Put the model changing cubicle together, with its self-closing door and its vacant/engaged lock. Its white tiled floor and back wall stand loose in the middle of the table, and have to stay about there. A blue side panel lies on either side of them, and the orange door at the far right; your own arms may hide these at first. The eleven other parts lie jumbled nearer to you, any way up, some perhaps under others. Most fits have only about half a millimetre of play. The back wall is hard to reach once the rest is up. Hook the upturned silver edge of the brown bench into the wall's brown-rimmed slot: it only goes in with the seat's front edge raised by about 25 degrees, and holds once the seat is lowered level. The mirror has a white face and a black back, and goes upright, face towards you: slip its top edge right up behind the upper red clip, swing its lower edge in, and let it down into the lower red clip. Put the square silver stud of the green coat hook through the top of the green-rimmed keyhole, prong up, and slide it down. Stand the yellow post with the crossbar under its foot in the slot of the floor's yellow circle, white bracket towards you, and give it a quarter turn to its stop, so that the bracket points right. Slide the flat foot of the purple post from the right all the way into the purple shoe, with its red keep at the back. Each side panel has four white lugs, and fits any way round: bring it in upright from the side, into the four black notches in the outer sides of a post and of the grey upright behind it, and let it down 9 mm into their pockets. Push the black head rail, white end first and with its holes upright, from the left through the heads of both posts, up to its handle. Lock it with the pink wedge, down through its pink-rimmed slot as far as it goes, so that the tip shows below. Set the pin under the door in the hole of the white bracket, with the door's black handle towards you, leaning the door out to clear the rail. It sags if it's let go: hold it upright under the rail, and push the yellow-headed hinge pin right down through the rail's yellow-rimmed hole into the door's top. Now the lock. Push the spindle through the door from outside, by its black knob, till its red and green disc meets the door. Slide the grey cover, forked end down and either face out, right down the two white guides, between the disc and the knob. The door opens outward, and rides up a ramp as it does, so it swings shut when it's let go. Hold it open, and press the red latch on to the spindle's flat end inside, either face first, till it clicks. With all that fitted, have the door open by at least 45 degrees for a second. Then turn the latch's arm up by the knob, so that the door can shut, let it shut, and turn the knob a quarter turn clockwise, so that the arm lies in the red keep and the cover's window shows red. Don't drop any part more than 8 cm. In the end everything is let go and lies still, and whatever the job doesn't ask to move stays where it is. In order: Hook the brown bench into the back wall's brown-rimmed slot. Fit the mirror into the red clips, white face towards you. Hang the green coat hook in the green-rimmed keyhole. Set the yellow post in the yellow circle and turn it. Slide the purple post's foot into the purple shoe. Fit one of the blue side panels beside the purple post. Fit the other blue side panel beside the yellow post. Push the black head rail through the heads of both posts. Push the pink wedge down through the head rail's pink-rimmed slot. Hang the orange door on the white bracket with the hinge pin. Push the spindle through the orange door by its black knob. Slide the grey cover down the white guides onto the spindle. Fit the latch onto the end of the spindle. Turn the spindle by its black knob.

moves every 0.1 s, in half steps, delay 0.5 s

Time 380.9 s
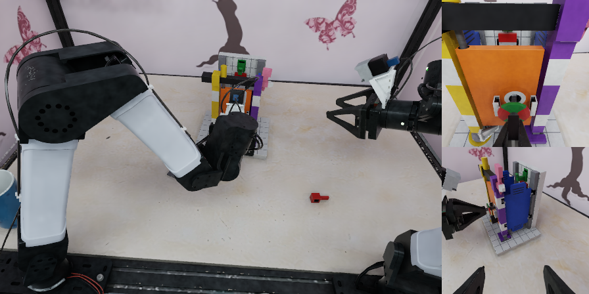C544 R563593377429532563566499575059 L515607385519521596598502481010

L501502514
L501502516
L501502516
L503502514
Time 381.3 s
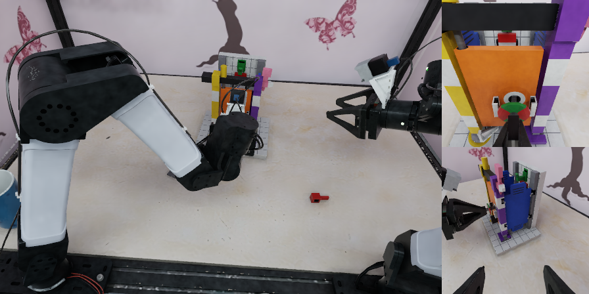C544 R563593377429532563566499575059 L515607385518521596598503481010

L501500512
L501500508
L500500504
hold
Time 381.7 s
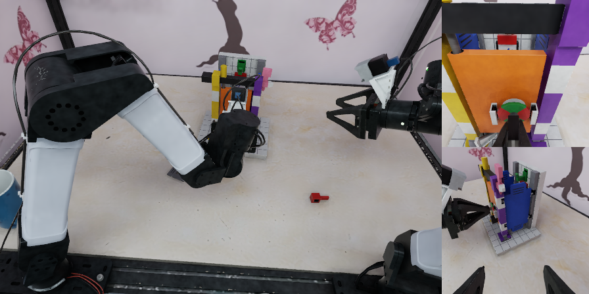C544 R563593377429532563566499575059 L515607388517520596598502482010

hold
L500500502498500502514
L500500502498500502511
L500502500498500502506
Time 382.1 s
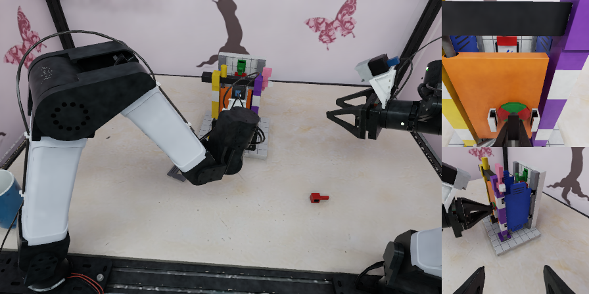C544 R563593377429532563566499575059 L516607390518520596598502482010

L498508496
L498508496
L498506496
L495502488
